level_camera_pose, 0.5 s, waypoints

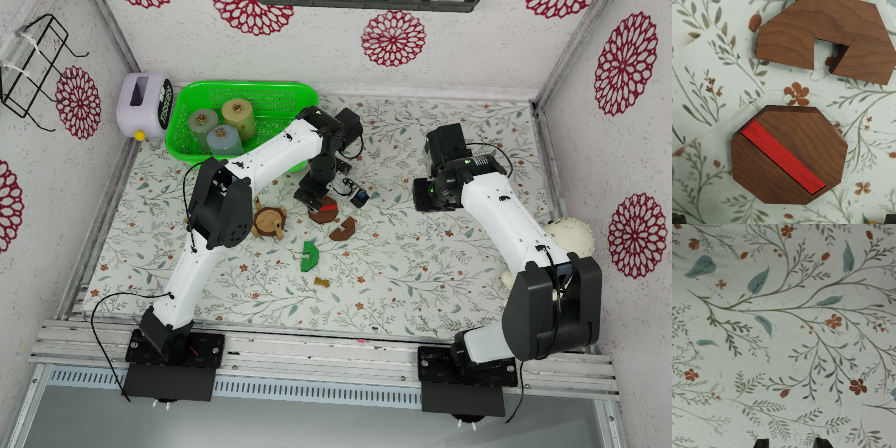R 201 761 471, -5 92 38, 100 1 10, 22. L -28 843 534, 0 100 0, -55 0 -84, 93. Camera 912, 0 88 48, 100 0 0
R550690368495592538600501510022 L493711383500600500445500416093

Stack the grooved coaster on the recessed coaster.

L492724383500600500442500418093
